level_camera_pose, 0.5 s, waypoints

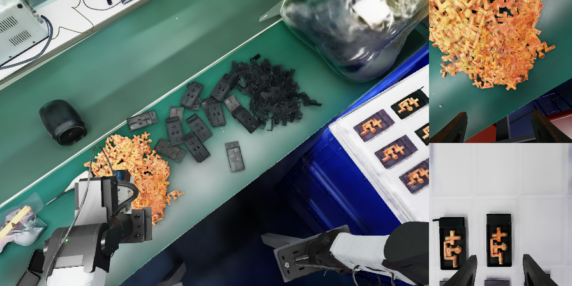R 502 543 201, 35 92 20, 51 -1 -86, 53. L -194 662 5, 0 99 15, 100 -1 4, 73. Camera 779, 0 96 28, 100 0 0
R625636300535592520551499414053 L452666251500599515600499504073

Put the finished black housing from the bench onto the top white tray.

R626635300535591521551500414054 L452666251499599515600500505074
